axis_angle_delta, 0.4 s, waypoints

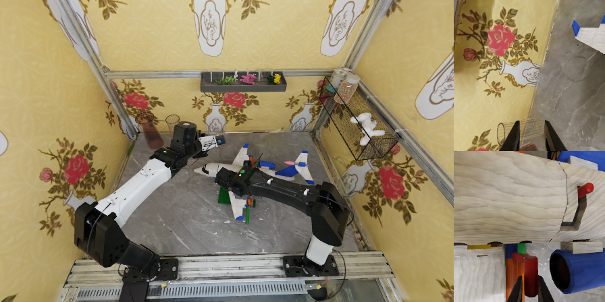R 262 -97 140, 44 -32 -84, -16 -95 28, 16. L 419 92 296, 81 -36 -47, -57 -24 -79, 24. Camera -109 17 849, 64 -1 -77, -2 -100 0

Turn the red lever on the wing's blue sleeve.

right position: 0.7 2.6 -0.6; rotation: 0.96 -0.21 0.17 4.6; gripper: 1.5
left position: 0.0 0.0 0.0; gripper: 2.5
